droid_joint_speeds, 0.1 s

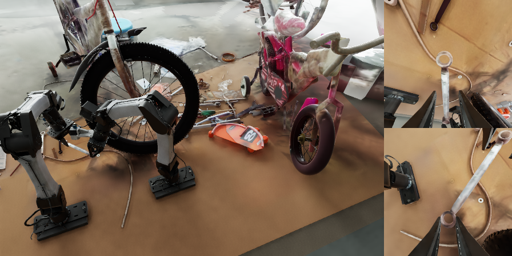R joints 46 87 61 -43 -24 -17, 184 56 122, -6 52 -85, 91 -32 -26, 28. L joints -11 103 83 -75 8 -48, 301 148 111, -10 -13 -99, 61 -79 4, 41. Camera -598 -82 989, 64 -26 -73, -37 -93 0

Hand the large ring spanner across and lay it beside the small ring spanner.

[0.02, -0.02, 0.04, -0.01, -0.02, 0.02, 1.00, -0.01, 0.00, -0.12, 0.04, 0.04, -0.04, 0.58]
